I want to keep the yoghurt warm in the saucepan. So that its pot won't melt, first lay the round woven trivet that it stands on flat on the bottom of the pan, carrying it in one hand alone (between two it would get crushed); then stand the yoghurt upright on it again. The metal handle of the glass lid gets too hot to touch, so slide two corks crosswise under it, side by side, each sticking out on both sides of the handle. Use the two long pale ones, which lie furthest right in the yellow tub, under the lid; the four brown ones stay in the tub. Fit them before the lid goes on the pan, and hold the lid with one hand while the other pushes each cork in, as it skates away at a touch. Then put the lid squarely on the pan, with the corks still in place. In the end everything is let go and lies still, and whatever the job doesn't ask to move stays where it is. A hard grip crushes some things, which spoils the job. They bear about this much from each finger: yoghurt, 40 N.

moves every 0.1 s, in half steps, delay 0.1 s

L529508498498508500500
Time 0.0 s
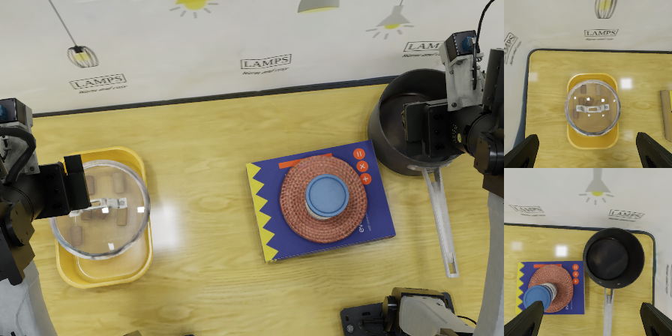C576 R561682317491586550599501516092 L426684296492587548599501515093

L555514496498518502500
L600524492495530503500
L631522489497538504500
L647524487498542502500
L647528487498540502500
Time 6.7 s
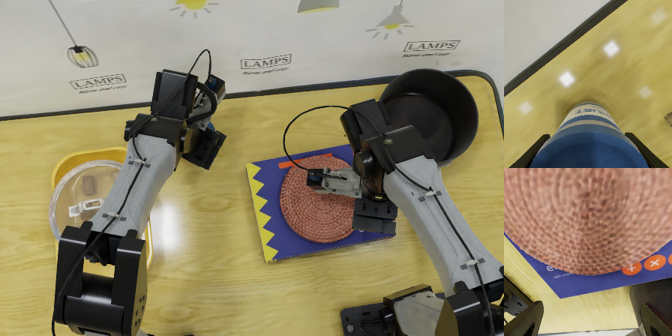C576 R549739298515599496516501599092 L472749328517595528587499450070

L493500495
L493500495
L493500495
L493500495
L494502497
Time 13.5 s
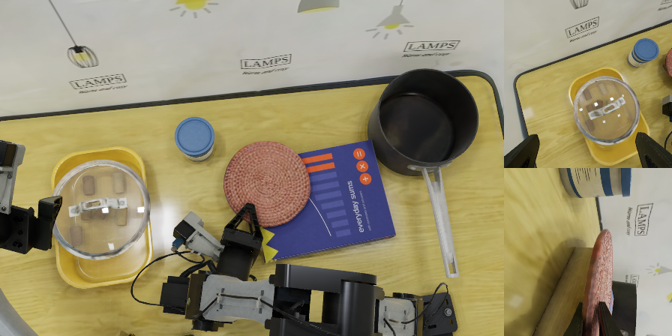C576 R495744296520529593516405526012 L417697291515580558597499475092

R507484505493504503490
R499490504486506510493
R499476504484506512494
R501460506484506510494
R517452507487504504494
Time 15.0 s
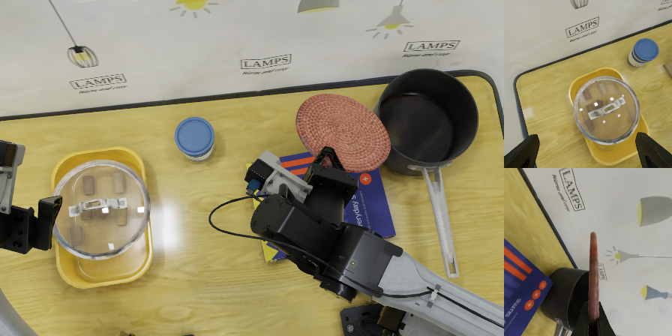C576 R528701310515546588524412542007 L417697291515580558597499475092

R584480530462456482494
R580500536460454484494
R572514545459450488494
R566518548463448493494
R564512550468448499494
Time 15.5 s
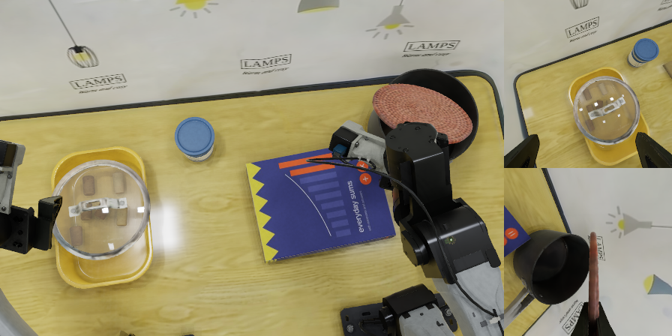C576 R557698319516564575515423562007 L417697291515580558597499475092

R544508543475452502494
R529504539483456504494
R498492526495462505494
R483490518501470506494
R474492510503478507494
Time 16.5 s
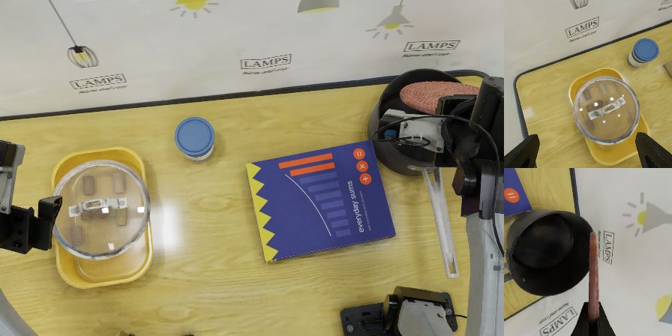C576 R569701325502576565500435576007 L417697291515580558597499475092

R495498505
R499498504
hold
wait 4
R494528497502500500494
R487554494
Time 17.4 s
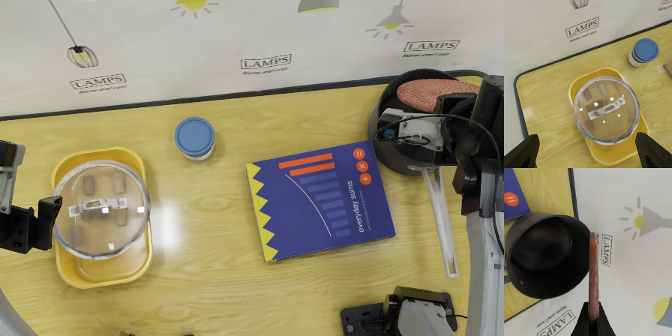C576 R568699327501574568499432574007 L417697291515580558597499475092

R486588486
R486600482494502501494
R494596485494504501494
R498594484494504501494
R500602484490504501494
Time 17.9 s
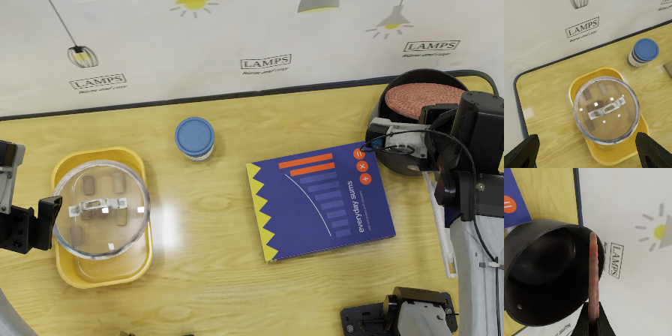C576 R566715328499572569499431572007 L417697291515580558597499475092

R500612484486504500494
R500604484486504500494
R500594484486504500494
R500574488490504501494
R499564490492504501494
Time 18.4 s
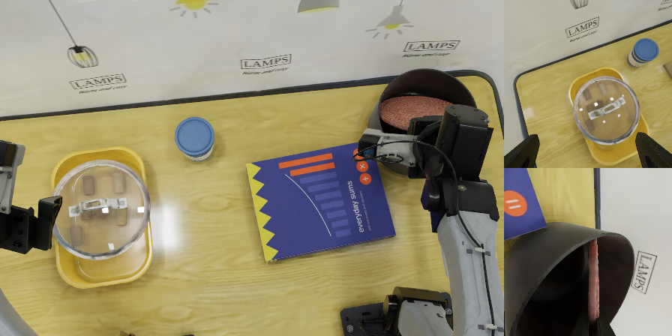C576 R566730329499574568499432574007 L417697291515580558597499475092

R500550488490504499494
R498540484490504501494
R508520489480504499514
R517508496470504500506
R522500503466504497510
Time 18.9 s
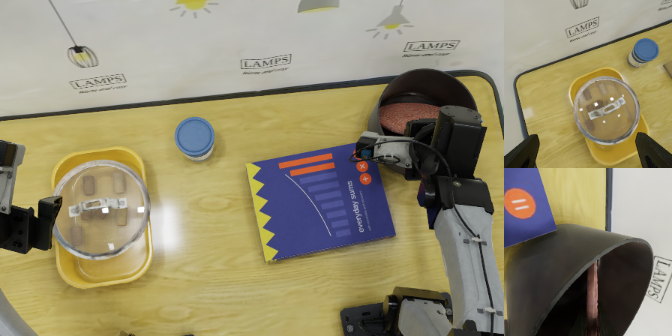C576 R566734328499579562500438578012 L417697291515580558597499475092

R523492509472502496500
R522502501472502496510
R523508497470502496507
R517516496462500495514
R511524496454500493511
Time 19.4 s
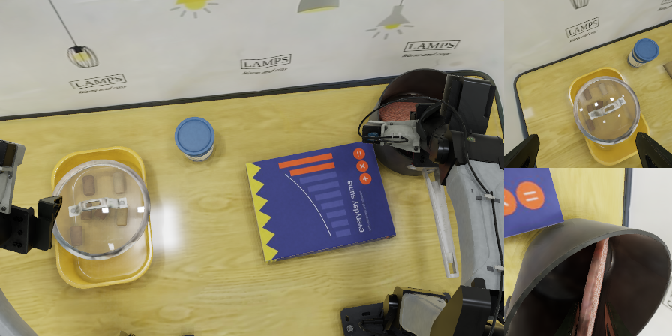C576 R568734329498590543500457590028 L417697291515580558597499475092

R509530495451500493515
R511532494451500493511
R507530495451500493515
R505530495450498495510
R505512495471500494509
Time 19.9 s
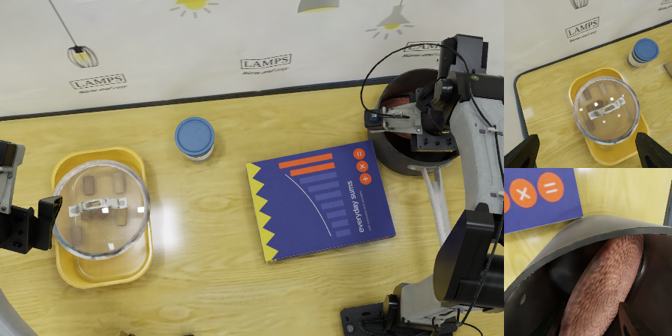C576 R570738329498600509500491600053 L417697291515580558597499475092

R505494495491500493505
R505456495501500494500
R503428492
R492398497505502497532
R482384499508502497532
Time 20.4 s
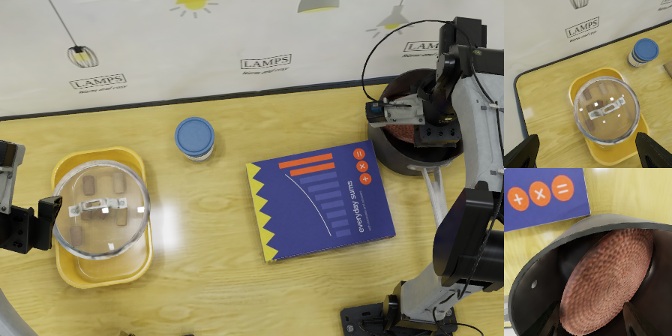C576 R570731329499600499500501600077 L417697291515580558597499475092

R426412497508512501515
R373446496507522507500
R327486493500532512500
R311506493496540516500
R307506492495548518500
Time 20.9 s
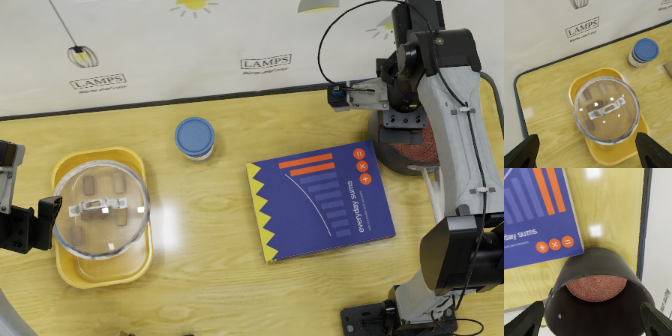C576 R544720330496600505504495600092 L417697291515580558597499475092

R307508492495552518500
R307508490493554517500
R309506490493554517500
R313512491493552517500
R318520490492550515500
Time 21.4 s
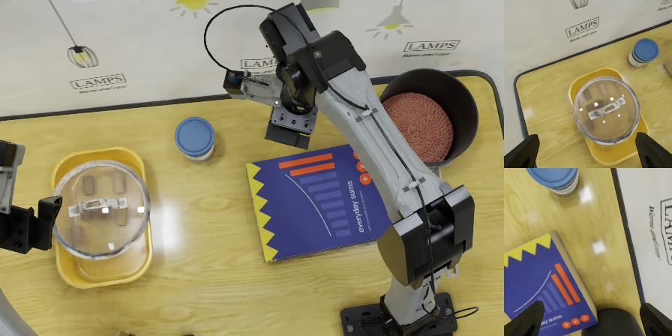C576 R506720330486599509524494597092 L417697291515580558597499475092

R342538489493544509500
R362556488493536507500
R407566488492528501500
R439566491491520495500
R472544496493514493500
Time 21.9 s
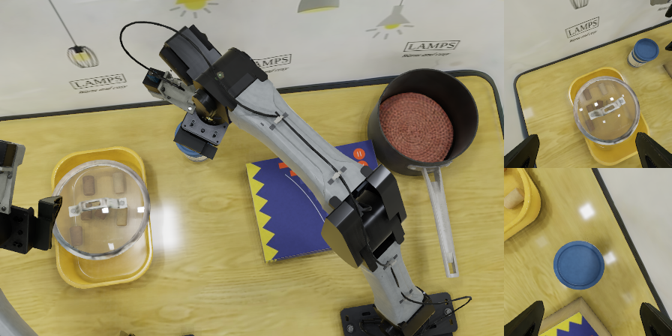C576 R475727329480598510541499591092 L417697291515580558597499475092

R490526499497510495500
R500512498499508496500
R502508498501506496500
R504508499
R505508497
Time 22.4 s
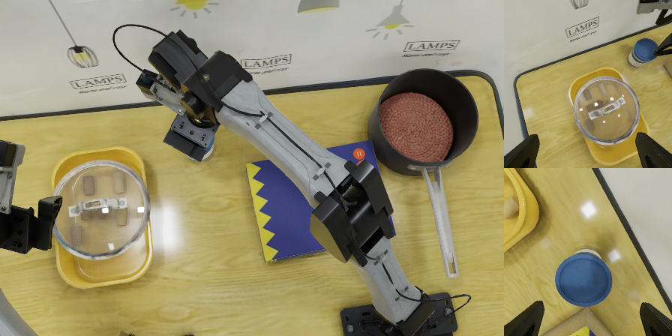C576 R472731329481598508545501589092 L417697291515580558597499475092

R503508496
R503508496
R505508497
R504508499
R504508499
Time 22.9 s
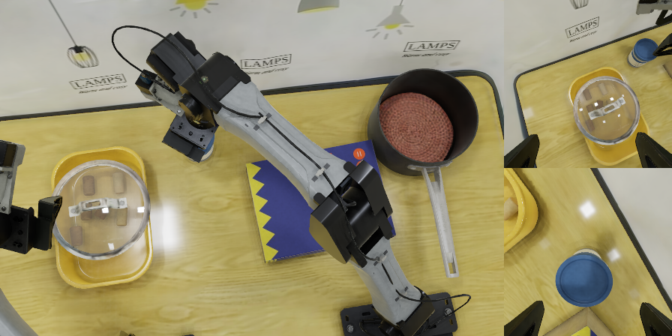C576 R472731329482598509546500589092 L417697291515580558597499475092

R505508497
R503508496
R502504498
hold
hold
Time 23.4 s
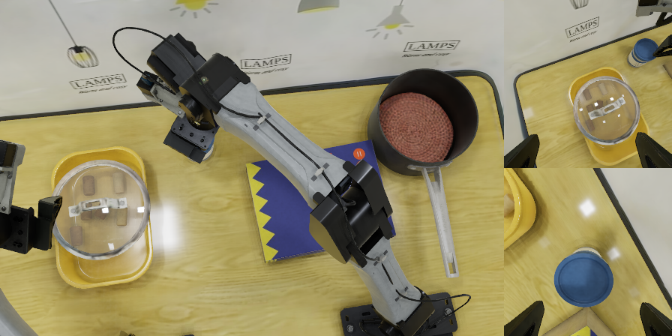C576 R473732328483598509546500589092 L417697291515580558597499475092

R495532493496498497500
R492566485495498495500
R490584482493500493495
R492584483493500493495
R497568492497502495490
R503552496498502498490
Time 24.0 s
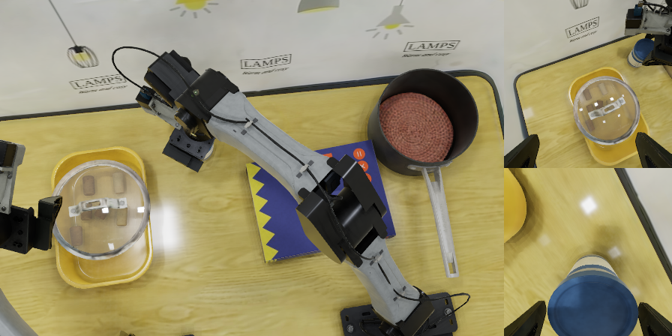C576 R471744326484599507545501589086 L417697291515580558597499475092

R504534499498502498490
R504522499498500498490
R502514498498500498490
R502512498498500498490
R502512498498500498490
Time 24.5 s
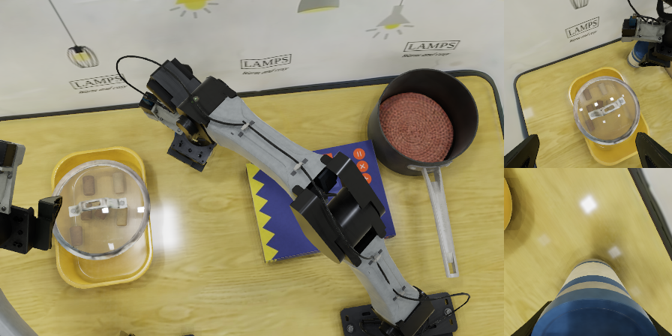C576 R471749326485599507546501589070 L417697291515580558597499475092

R502512498498500498495
R495466503502500502495
R491420507505500507495
R502394512507500509505
R505378523512500514500
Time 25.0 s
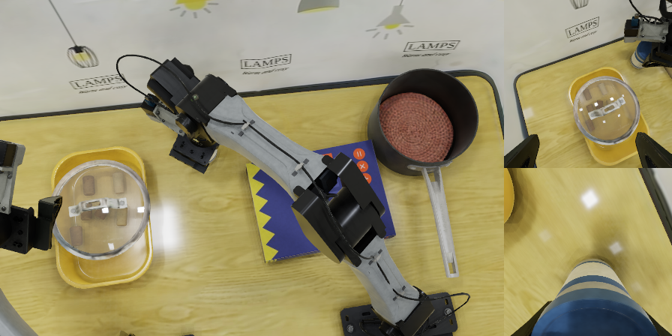C576 R472746325488599504546502589070 L417697291515580558597499475092

R537354524510500514500
R563322523512498516500
R601320529514500518500
R626336526516498518500
R649374516512494516500
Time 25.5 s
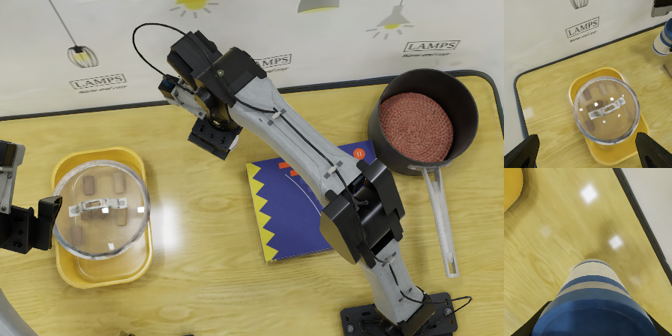C576 R485728327489599504548502588070 L417697291515580558597499475092

R663416505506492511500
R667442502503490510500
R668448500504488511500
R664448500506490511500
R660448499508490511500
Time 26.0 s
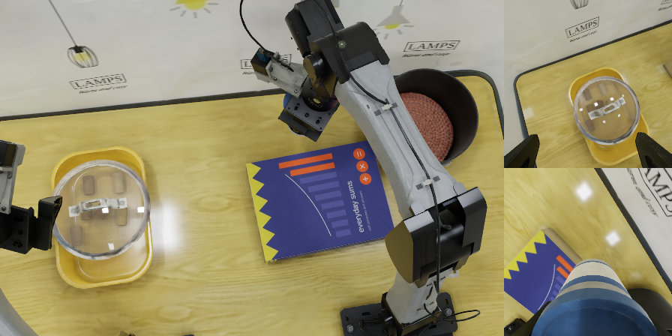C576 R522718330488599504552503585070 L417697291515580558597499475092

R655454502510496512500
R651462504510502512500
R648470513511510510500
R643474519513516508500
R611476518513514508500
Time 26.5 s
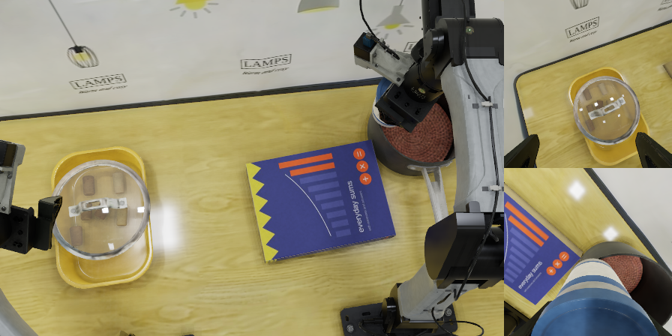C576 R558715333487599507561502579070 L417697291515580558597499475092

R582476518511512506500
R538478516509504507500
R508476513509498507500
R496474512511496508500
R492472511511496508500
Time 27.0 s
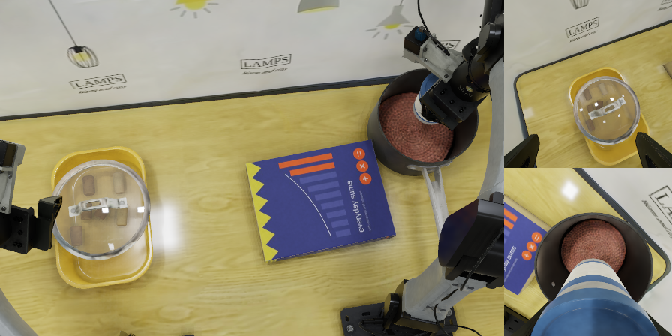C576 R573716335488599508568502573070 L417697291515580558597499475092

R493472509511496508500
R493472509509496505500
R495476507509498505500
R497484504506500503500
R500490500
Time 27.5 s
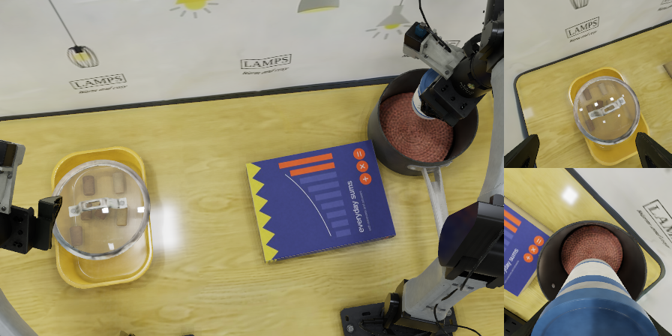C576 R572714336485598512567501575070 L417697291515580558597499475092

R502492500
R502494500
R500496498
hold
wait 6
R499520496
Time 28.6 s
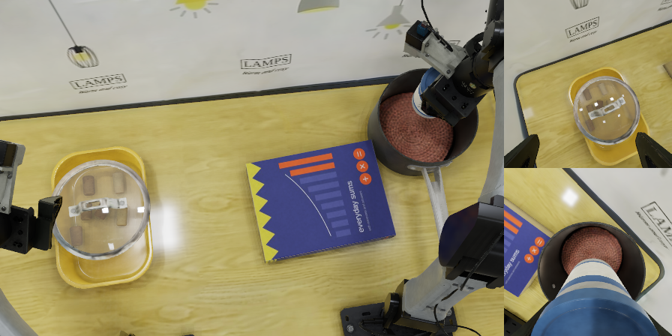C576 R572713336485598512567501575070 L417697291515580558597499475092

R499546494
R496586489
R496612487494500501500
R494634483488500502500
R493640481485500504500
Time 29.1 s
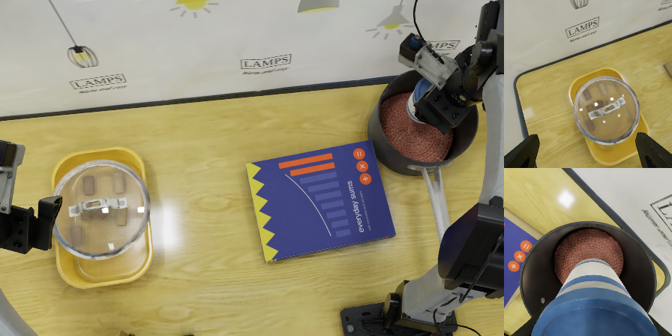C576 R572725336486598516567498574070 L417697291515580558597499475092

R492618483488500502500
R493604481488500502500
R492592483488500502500
R495588481485500504500
R495574481485500504500
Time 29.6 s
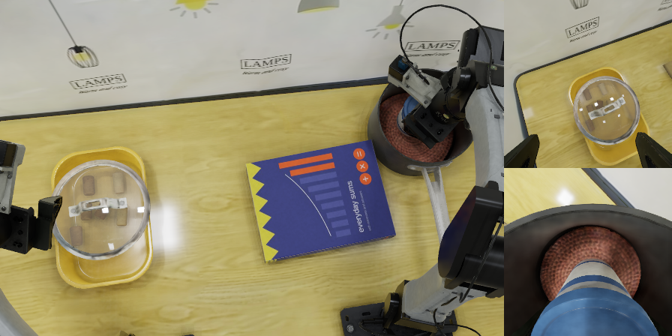C576 R572741336486598516567498574070 L417697291515580558597499475092

R494560483486500502500
R495522493494500501514
R497494504500500500514
R500466502500500500509
R502440500
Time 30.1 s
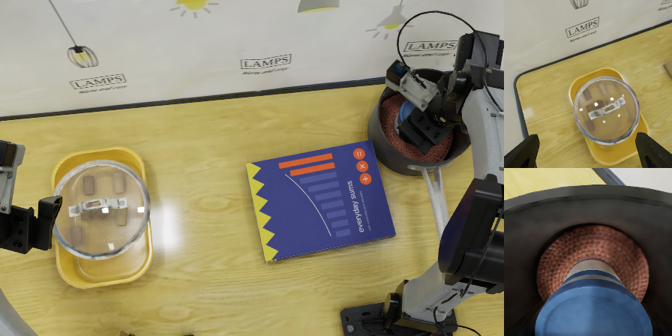C576 R572742335486598515567499574083 L417697291515580558597499475092

R504402499
R502380498
R461388492505492509495
R417408484510486518495
R370458465506478529490
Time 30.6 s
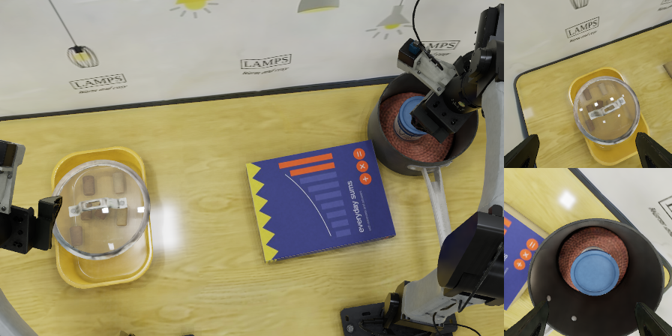C576 R570720333484597517566498575081 L417697291515580558597499475092

R335492456503472537490
R322512444498472542490
R322516444496474544490
R324512442496476544490
R325510440496476544490
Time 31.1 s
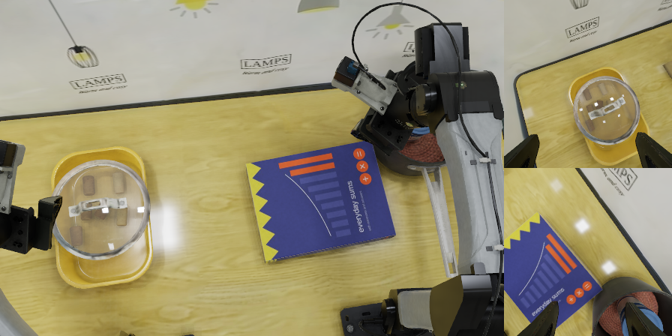C576 R534712325457588521545501589060 L417697291515580558597499475092

R325514436494476544490
R330520435490476541490
R336534434484476538490
R342544435483478534492
R346556435480478529500
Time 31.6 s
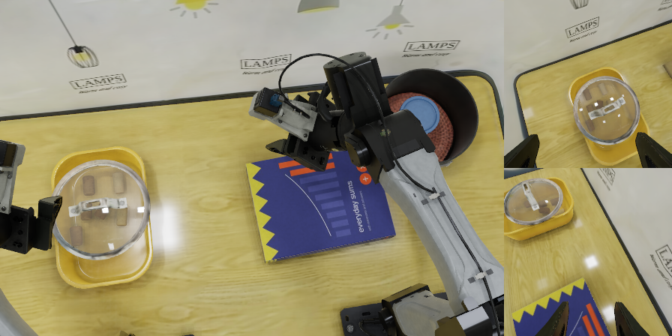C576 R501709317431570518525500597043 L417697291515580558597499475092

R350564434480478525500
R352574436479478521500
R356584437479478519500
R351570442485478520500
R348560446489478521500
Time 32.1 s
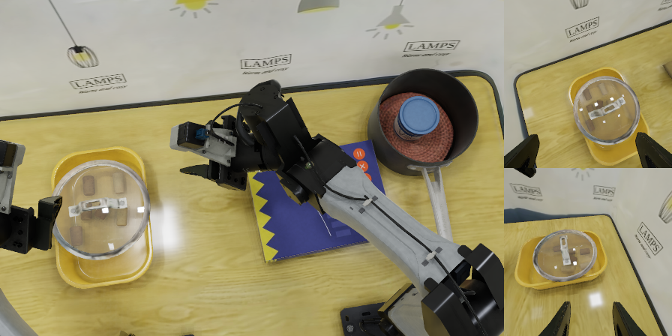C576 R466709307412547506505497600041 L417697291515580558597499475092

R364578450488476514500
R379592458488476510500
R419602474488478500500
R453606479487480494500
R478580487491488493500
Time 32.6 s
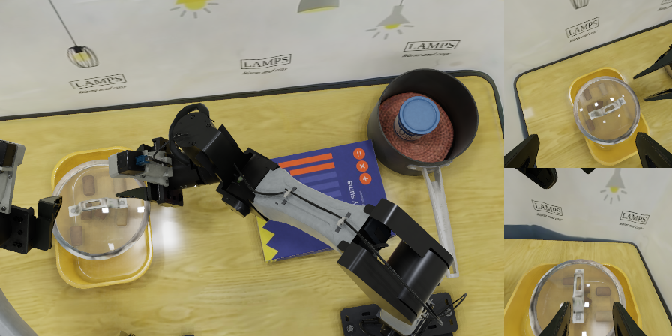C576 R441720300407534489487498599041 L417697291515580558597499475092

R487554490495492495500
R491538493497496495500
R491538493497496495500
R491540495497498495500
R491540495497498493500
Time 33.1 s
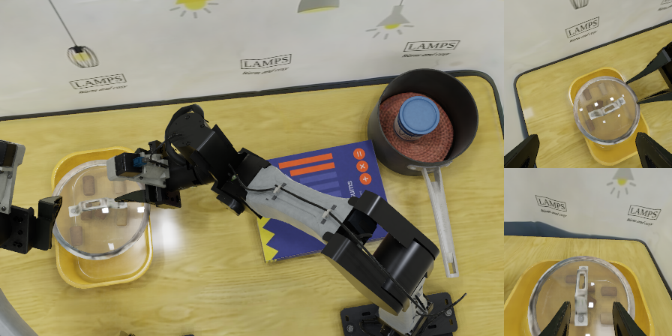C576 R440722299407534486485499599041 L417697291515580558597499475092

R495538493497498493500
R497524495
R498512498
R500506500
hold
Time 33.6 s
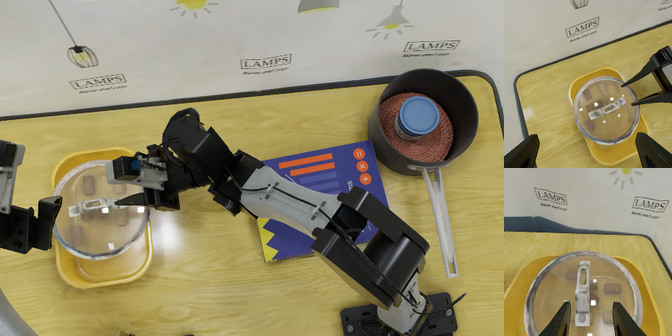C576 R439726298408536485484500599041 L417697291515580558597499475092

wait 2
R489518490
R479532479498502498500
R477550476496502497495
R482558487497504495495
R496548499495506493492
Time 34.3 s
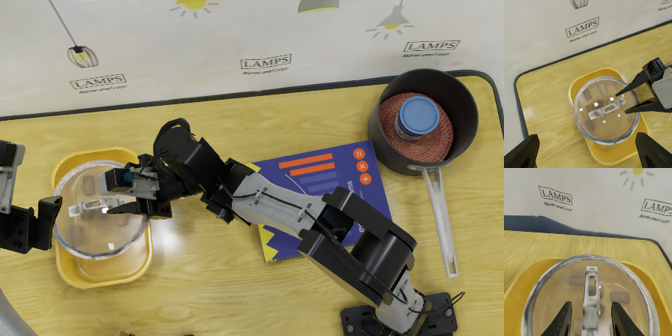C576 R435730295408534483481498598038 L417697291515580558597499475092

R505534505495508493494
R505514505497506495500
R508512503497506495500
R508514503495506495500
R508514503495506495500
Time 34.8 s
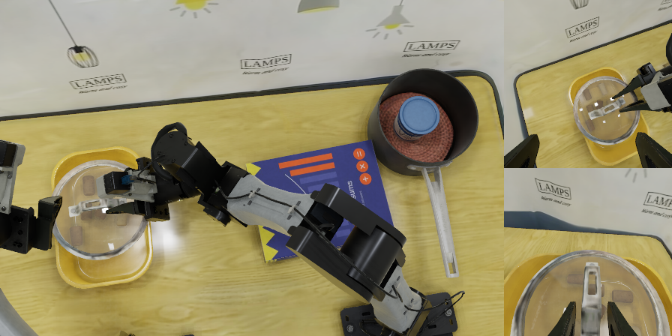C576 R434733295408534483481498598031 L417697291515580558597499475092

R508512501497504495500
R506510501
R504506501
R502502500
hold
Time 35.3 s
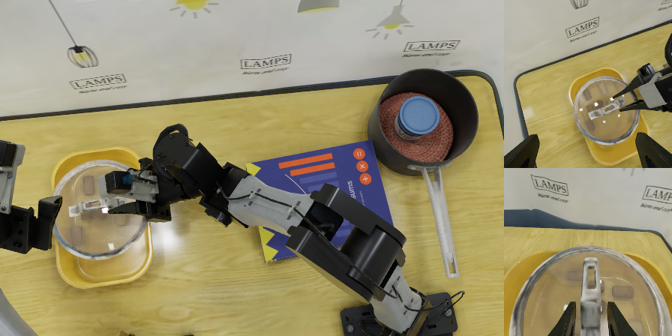C576 R435735295408536484483500599031 L417697291515580558597499475092

hold
hold
R502500500500500500469
R502500500500500500469
R502500500500500500483
R502500500500502500483
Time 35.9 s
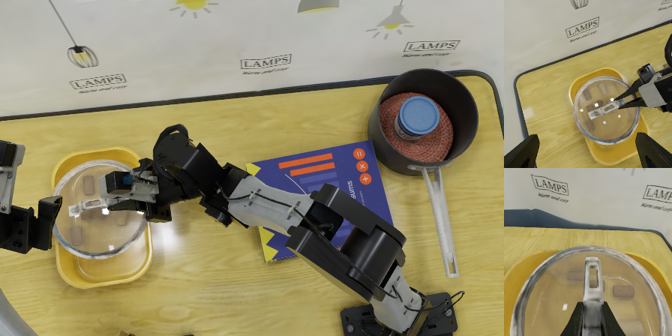C576 R435735295408536484483500599018 L417697291515580558597499475092

R502500500500502500483
R497448504501502504490
R495394507505502509490
R526384514503510507490
R547376523506516511490
R582374534511528520490
R608386550513538522490
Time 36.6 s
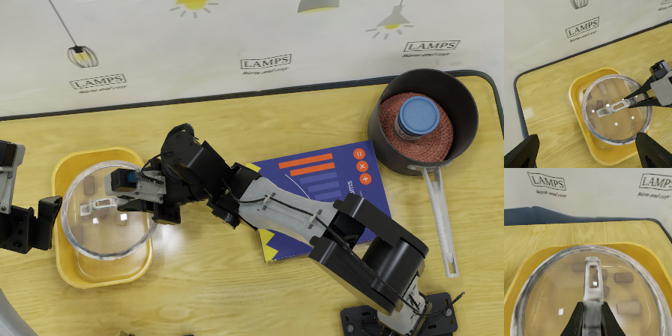C576 R444729295410542491492505600018 L417697291515580558597499475092

R623408558513546520490
R625424561512548516490
R625432557510546514490 L520528491492490499460
R625434557510546514490 L539556483486480498460
R602442549510538514490 L565596471473462494460
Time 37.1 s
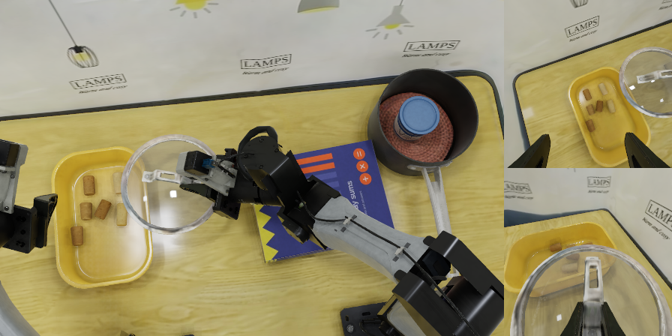C576 R470725304411542518521503598018 L418700291515580558597499476062

R577452541510532512490 L574620464463446493478
R537456526509516509490 L570640462455434489489
R512452516510508512490 L560648462453424491500
R496444512512500512490 L534652477458430494500
R494442511512500514490 L512652490466440499500
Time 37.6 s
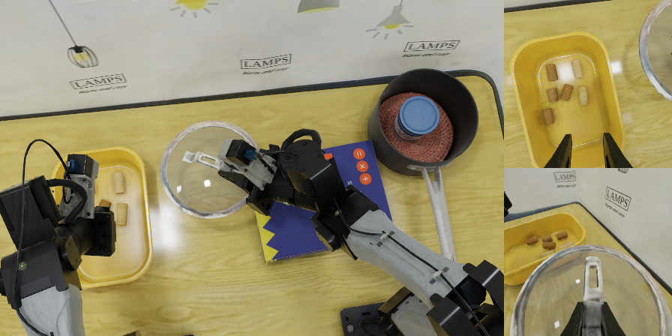C576 R484726308416544533538504592018 L437726287508591540600492498031

R492440511514498514490 L491618505478456501500
R492440511514498514490 L484586512486470502500
R493444509512498512490 L484540510495482503500
R491458507509498509490 L490520501497490504500
R491468505507498507490 L495510495495494503500
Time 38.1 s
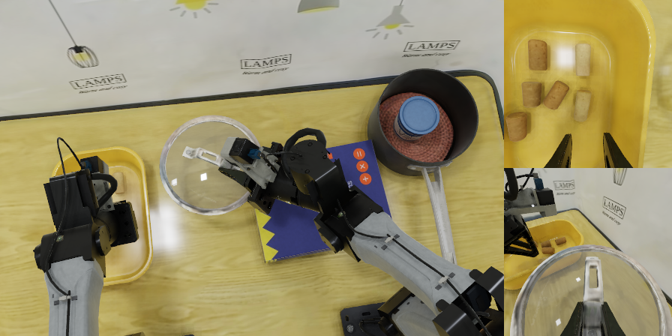C576 R484723309415540535539502592018 L438744290503595532598491519031

R491478505505498505490 L495508495497494504500
R493484503 L495506495497496504500
R496488501 L495506495497496504500
R498494500 L496504497
L496504497
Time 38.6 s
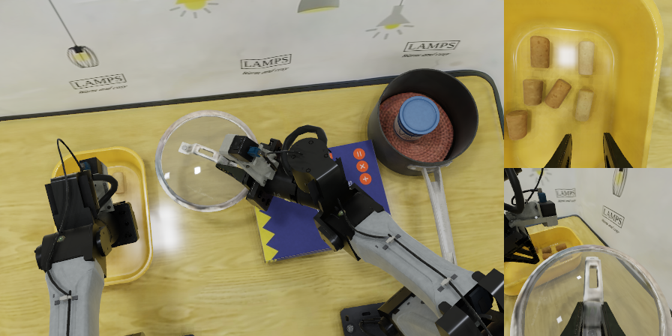C576 R483719310414537535538500592018 L437745290501595532597492521031

L498504498
hold
hold
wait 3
L500516500503516507500
L498532500508532511500
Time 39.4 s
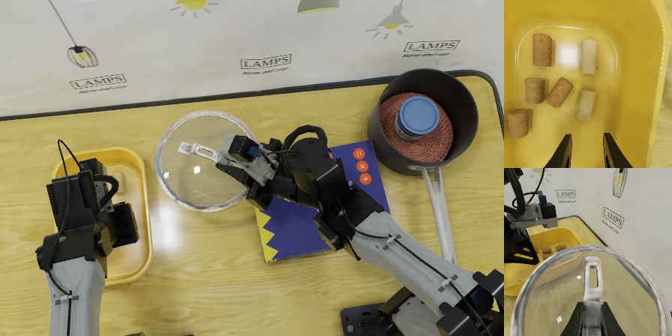C576 R483719310414537535538500592018 L437746290500595532597493522031

L499548496504538513500
L499554496502538512500
L498548502501528510500
L500544502497518506500
L500526502498510502500
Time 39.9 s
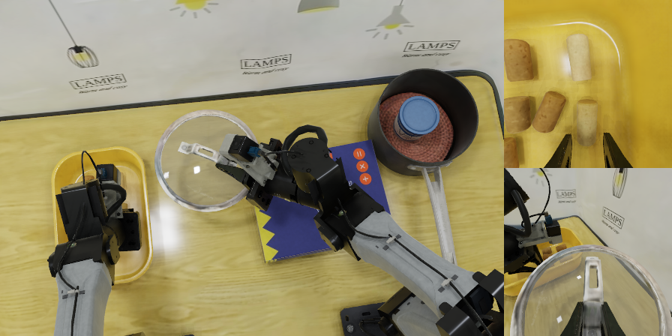C576 R483719310414537535538500592018 L437756290499593536600499505031

L498512498498506500500
hold
hold
hold
L499494506502504500470
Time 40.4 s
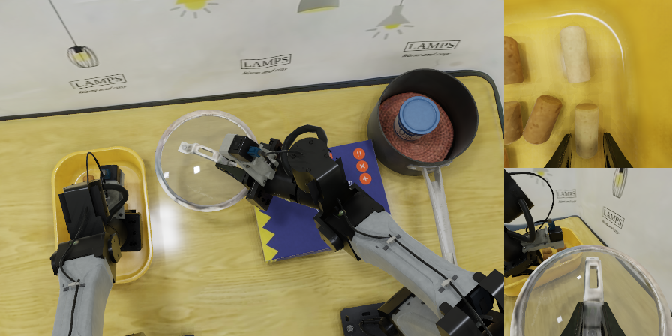C576 R483719310414537535538500592018 L437758290499594534600500502031

L497488510504504501470
L496476516508502501484
L495464521512502502484
L495438520512500502484
L496412516512500502490
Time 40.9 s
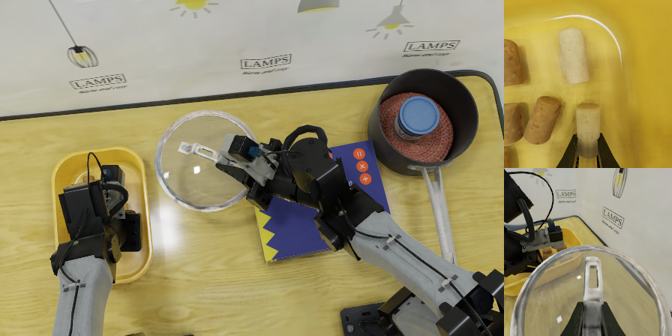C576 R483719310414537535538500592018 L437757290499594534600500501018

L494370513512500502490
L495342509514500502490
L495324509516500502490
L495318507516500502490
L509332509510506499490
